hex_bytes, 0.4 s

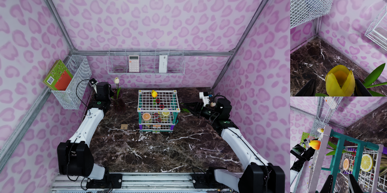R 235 607 426, -81 18 56, 35 91 21, 21. L -278 607 550, -33 43 84, 82 -30 48, 53. Camera 886, -1 77 63, 100 1 0

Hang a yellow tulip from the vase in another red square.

800800800800800800C477FB7FA8028097FD8047A3
